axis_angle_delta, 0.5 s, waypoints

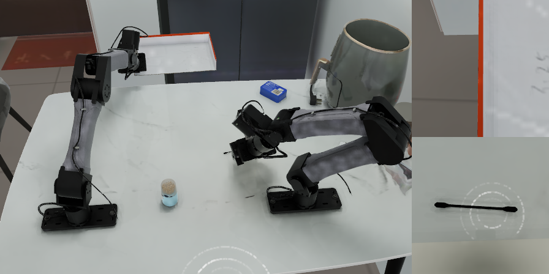R 160 -170 56, 56 20 -80, 32 -95 -2, 78. L 657 185 59, 78 2 -63, 2 -100 1, 3. Camera -735 3 967, 73 -4 -68, -8 -100 -2

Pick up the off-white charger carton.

right position: 0.3 0.1 0.0; rotation: -0.05 -0.91 -0.42 0.6; gripper: 7.6
left position: 0.0 -1.2 -4.6; rotation: -0.42 0.47 -0.78 3.6; gripper: 0.1
